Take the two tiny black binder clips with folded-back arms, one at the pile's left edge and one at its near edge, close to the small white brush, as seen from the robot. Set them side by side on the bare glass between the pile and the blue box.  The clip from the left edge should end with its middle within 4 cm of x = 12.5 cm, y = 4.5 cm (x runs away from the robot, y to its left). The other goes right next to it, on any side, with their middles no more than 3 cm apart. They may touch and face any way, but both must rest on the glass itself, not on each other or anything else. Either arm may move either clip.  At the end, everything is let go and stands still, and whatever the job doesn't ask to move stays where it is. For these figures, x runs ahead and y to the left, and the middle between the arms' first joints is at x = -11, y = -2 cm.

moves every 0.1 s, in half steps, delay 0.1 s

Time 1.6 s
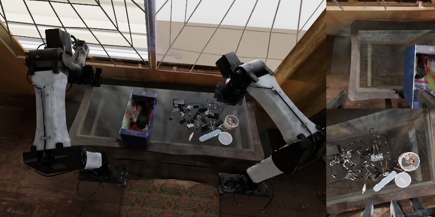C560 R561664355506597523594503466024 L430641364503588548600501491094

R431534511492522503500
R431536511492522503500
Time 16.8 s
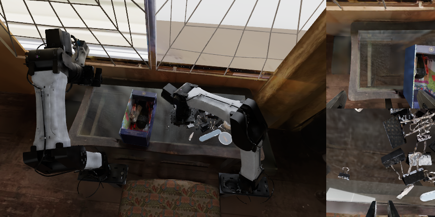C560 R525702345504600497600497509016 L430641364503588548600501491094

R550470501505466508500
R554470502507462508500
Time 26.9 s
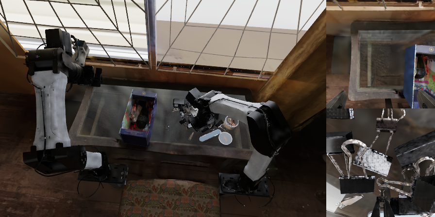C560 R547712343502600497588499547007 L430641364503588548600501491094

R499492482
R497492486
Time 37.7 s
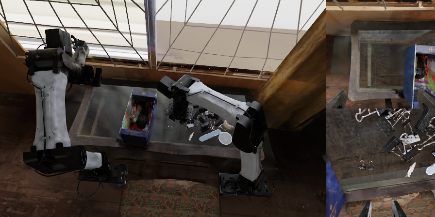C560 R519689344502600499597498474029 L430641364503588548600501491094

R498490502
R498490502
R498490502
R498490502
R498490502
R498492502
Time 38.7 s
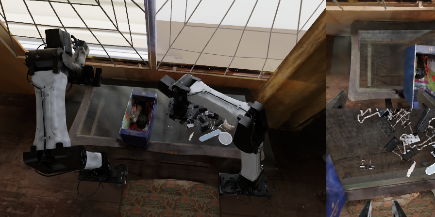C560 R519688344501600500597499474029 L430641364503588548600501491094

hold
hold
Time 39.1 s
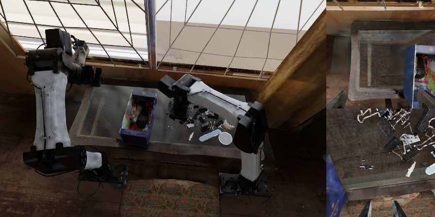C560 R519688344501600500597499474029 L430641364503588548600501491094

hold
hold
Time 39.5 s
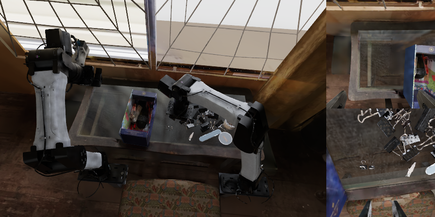C560 R519688344501600500597499474029 L430641364503588548600501491094

hold
hold
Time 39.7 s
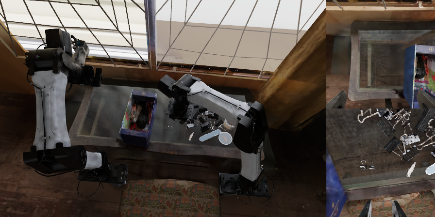C560 R519688344501600500597499474029 L430641364503588548600501491094

done
